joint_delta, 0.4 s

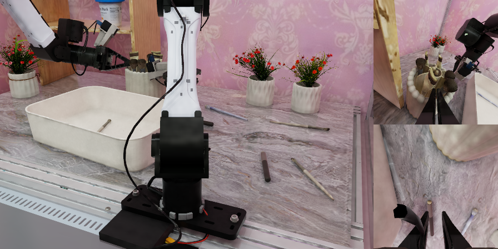R joints 24 127 103 -57 -6 -60, 421 -103 52, 9 16 -98, 99 -11 7, 25. L joints -8 119 61 42 55 -4, 468 96 132, 42 -89 -16, -84 -45 30, 4. Camera -438 -509 378, 84 38 -39, 41 -91 0

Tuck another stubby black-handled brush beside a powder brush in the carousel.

R493517501473483476501 L500510499483500498501
